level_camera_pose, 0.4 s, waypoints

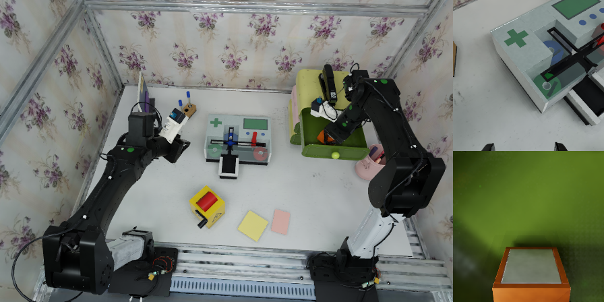R 342 700 506, -12 99 12, 72 0 69, 34. L -135 694 487, 49 61 62, 78 0 -62, 40. Camera 885, 0 84 54, 100 -1 0
R585675376488599512572500569034 L466674372549561562578500438040

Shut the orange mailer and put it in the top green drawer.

R585675376488599512573501569000 L466673372549561562578500437040
